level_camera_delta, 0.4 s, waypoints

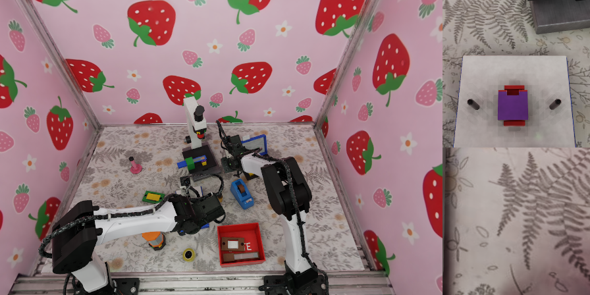R 33 859 626, -19 82 55, 95 0 33, 40. L -116 775 388, -16 71 69, 98 0 22, 42. Camera 884, 0 77 64, 100 1 0

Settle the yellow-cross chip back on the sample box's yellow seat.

R501510504498501500500 L500500500500500500501
